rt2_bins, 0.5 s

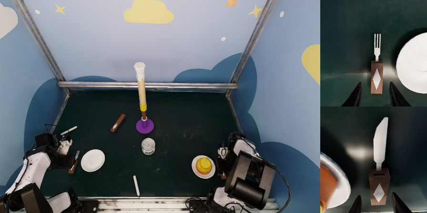R 154 -392 27, -14 2 -99, -1 -100 -2, 45. L 196 378 57, 28 1 -96, 0 -100 -1, 45. Camera -125 -53 885, 64 -2 -77, -1 -100 2

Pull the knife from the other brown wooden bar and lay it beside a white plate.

0 125 129 150 129 132 128 136 170 102 146 131 140 114 137
